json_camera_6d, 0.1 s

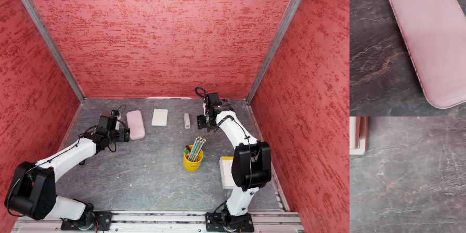R 165 43 909, -6 25 97, 100 -6 8, 71. L -286 80 895, 3 -7 100, 100 6 -3, 92. Camera 882, 1 -63 -78
{"right": {"position": [0.165, 0.043, 0.909], "rotation": [-0.077, -0.967, 0.244, 0.995, -0.060, 0.077], "gripper": 0.071}, "left": {"position": [-0.286, 0.080, 0.895], "rotation": [0.061, -0.995, -0.075, 0.998, 0.063, -0.025], "gripper": 0.092}}

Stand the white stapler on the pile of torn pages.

{"right": {"position": [0.117, 0.019, 0.943], "rotation": [-0.040, -0.998, 0.055, 0.998, -0.037, 0.052], "gripper": 0.070}, "left": {"position": [-0.304, 0.092, 0.876], "rotation": [0.114, -0.989, -0.097, 0.990, 0.121, -0.077], "gripper": 0.094}}
